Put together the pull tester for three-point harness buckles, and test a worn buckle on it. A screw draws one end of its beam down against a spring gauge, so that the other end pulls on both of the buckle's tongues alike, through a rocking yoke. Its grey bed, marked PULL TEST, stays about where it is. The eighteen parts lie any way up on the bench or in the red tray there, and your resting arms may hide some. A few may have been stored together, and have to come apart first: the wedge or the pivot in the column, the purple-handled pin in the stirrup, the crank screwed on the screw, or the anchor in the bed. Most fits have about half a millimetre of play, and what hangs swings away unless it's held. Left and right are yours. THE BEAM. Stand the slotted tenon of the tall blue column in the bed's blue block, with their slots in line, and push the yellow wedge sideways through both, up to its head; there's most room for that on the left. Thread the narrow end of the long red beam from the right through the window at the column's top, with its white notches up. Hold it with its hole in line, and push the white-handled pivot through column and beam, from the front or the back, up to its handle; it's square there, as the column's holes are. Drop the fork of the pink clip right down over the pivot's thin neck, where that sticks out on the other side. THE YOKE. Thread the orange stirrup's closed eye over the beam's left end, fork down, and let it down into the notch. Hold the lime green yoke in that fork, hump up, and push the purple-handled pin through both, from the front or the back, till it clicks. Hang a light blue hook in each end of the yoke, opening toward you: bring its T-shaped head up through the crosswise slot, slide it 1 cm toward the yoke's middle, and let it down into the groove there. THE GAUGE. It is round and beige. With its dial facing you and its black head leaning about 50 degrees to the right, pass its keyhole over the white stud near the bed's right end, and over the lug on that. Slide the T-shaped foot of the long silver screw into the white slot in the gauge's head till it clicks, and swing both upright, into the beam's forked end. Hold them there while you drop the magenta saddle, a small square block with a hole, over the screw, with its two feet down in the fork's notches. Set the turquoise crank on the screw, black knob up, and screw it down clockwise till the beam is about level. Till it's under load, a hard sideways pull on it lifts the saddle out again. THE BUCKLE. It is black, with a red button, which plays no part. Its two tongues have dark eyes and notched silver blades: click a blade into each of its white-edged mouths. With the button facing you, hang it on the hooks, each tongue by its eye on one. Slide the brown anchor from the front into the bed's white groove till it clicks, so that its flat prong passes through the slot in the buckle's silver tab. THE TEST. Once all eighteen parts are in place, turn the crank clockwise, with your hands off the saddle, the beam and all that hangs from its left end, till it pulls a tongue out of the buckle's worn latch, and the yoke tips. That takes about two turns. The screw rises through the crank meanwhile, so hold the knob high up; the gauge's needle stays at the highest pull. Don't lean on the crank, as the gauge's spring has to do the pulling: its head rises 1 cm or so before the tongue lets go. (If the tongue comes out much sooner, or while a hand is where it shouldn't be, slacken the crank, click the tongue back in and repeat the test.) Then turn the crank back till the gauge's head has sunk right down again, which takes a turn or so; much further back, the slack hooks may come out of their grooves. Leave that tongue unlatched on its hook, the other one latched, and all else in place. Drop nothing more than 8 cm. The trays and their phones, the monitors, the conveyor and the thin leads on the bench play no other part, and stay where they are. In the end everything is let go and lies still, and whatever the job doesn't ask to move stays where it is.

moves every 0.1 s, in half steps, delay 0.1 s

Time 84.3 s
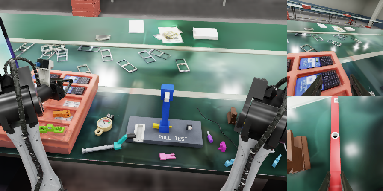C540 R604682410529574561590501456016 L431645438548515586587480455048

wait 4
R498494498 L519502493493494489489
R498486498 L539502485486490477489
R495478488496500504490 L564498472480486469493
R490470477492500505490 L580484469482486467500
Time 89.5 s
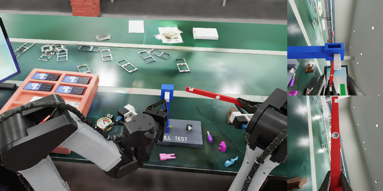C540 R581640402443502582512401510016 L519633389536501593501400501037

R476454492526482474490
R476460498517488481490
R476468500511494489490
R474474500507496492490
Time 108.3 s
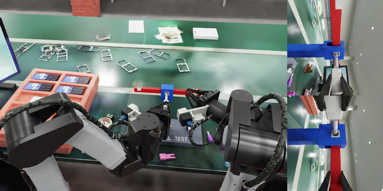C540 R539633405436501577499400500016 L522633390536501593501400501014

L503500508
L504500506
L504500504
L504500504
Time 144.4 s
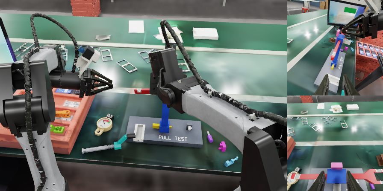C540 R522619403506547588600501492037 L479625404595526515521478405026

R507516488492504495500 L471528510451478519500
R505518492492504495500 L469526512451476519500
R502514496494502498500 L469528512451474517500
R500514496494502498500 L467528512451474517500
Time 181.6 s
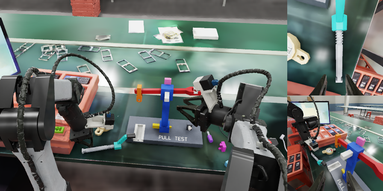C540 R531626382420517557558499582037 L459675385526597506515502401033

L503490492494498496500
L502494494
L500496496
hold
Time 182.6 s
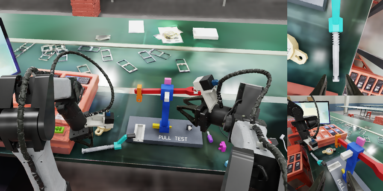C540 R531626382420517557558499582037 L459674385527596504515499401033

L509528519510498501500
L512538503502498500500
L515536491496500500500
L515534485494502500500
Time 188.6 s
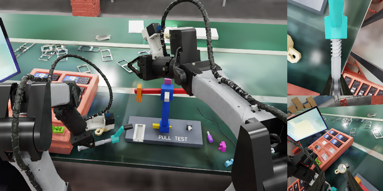C540 R493603403427533561569532565037 L462672380533594508528498404013

R450456527491518509500 L523468486512476467490
R448456527493514510500 L523468484512476467490
R446456522495512510500 L525460488517472461490
R452460521495514508500 L527458492519468457490
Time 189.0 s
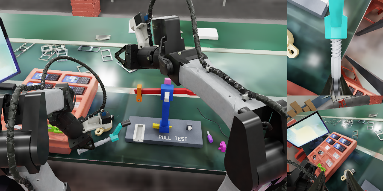C540 R484597406429533563571538560037 L463669375542590515540496409013

R453464519497510508500 L529456492521464451490
R455470513500506506500 L528452500523464449490
R473480508500506504500 L529448510526466448490
R486482505 L527446516528468446490
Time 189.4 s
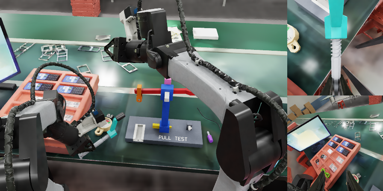C540 R478595408430532564571540558037 L464665373551581529555495417013

R494482504 L524440524530470444490
R494482502 L522436530534472444490
R494482502 L517424541538476444490
R494482502 L513416549540480445490
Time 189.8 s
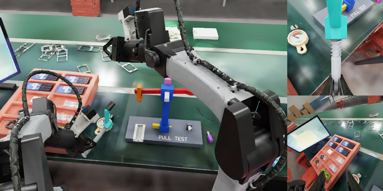C540 R478595408431532565572541556037 L465660375561564548569488429013

R494484502 L504402560546486449490
R496490502 L500394564549490455490
L500402554544496465490
L500404558544500473490
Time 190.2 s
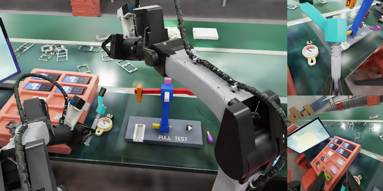C540 R477593408431531565572541556037 L464651383564546561574485434013

L498404562542504479490
L493406568541504481490
L497404578541508487490
L498396586545510491490
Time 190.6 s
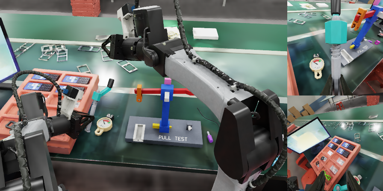C540 R477593408431532565572541556037 L462644394566534567574483435013

L502394588544510495490
L511406579540512497490
L515420567536512498490
L516432557532512498490
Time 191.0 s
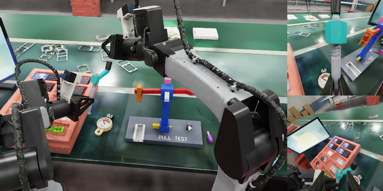C540 R477593408431532565572541556037 L462638405568527568573487432013

L515440547528510500490
L512444535526508500490
L512450529524508502490
L512458525522508501490
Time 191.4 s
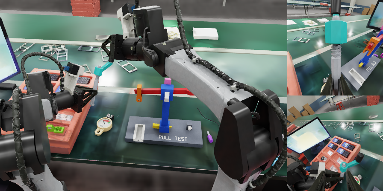C540 R477593408431532565572541556037 L464636411571524567570488430013

L512464523520508501490
L511466521520508501490
L511466521520508501490
L511464521520508501490
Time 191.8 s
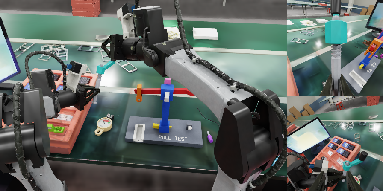C540 R477593408431531565572541556037 L465637413572524565569487429013

L511464519520508501490
L509460513520506501490
L505460510520504501490
L504458506522504503490
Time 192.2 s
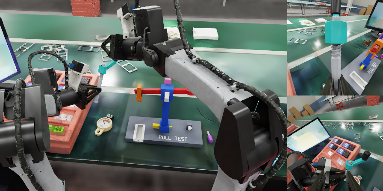C540 R477593408431531565572540556037 L466638414573524564568486428013

L501458508522504503490
L502460506522504503490
L502458506522504503490
L502462506520504503490
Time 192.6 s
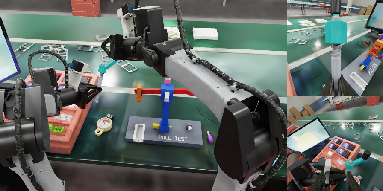C540 R477593408431531565572540556037 L466637415573523565568488428013

L504468504516504501490
L504476500512504501490
L504486496506504500490
L504492494
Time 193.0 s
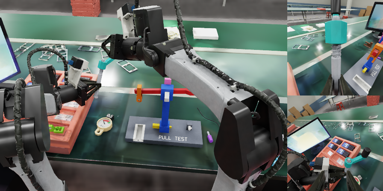C540 R477593408431531565572540556037 L466633416573519565567493426013

L502494496
L502496496
hold
L500504498
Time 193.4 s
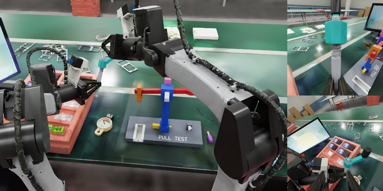C540 R477593408431531565572540556037 L467632416574518565567494426013

L500506498
L500506500
L500504500
hold
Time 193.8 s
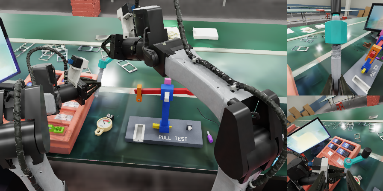C540 R477593408431531565572540556037 L467632416574519565567493426013

hold
hold
hold
R498496504504494504500
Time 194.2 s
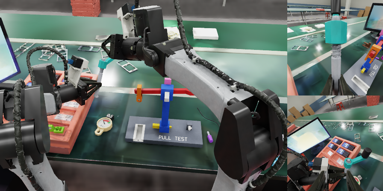C540 R477593408431531565572540556037 L467632415574519565567493426013

R495492508508488507500
R504506526508490505500
R515528543506492502500
R528552562500498498500
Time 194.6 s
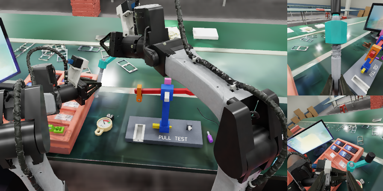C540 R478592412428526565569541560037 L467632416574519565567493426013

R532562564498500496500
R525558550496500494500
R519552539496500494500
R514544531
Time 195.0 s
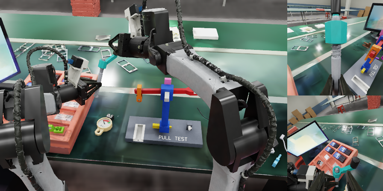C540 R481598420430528566571541558037 L467632416574519565567493426013

R514540531
R514534527
R512532523498498496500
R511528517
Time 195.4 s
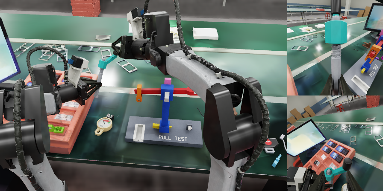C540 R483602424430529566571541557037 L467632416574519565567493426013

R509526517498498498500
R511526517498500498500
R511528519
R511528519496500496500
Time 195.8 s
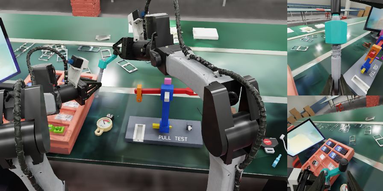C540 R483603425431529566571541557037 L467632416574519565567493426013

R511524515
R509520511
R510512507
R508510505
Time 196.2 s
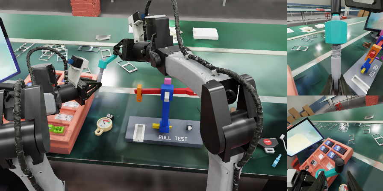C540 R483605426431530566572541557037 L467632416574519565567493426013

R508510505
R508510505
R508510505
R504510502
R502508500
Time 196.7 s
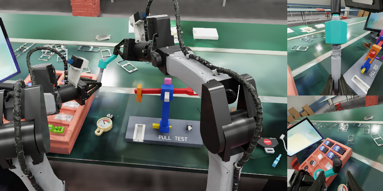C540 R484606427431531566572540557037 L467632416574519565567493426013

R500506498
hold
hold
hold
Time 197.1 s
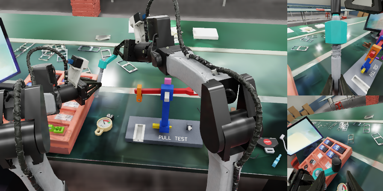C540 R484606427431531565572540557037 L467632416574519565567493426013

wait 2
R494500506
R485500511502500502500
R481504515
R479508515
R483502511502500502500
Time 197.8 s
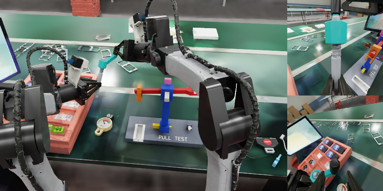C540 R483609429431533565572540556037 L467632416574519565567493426013

R481492511
R479484511506502502500
R481486509506502502500
R480494507
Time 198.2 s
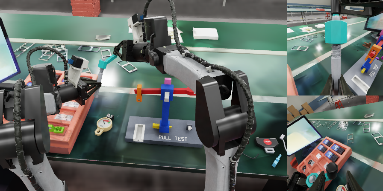C540 R482609431431532564572540557037 L467632416574519565567493426013

R479500509502500502500
R481498509
R486494505
R488492501
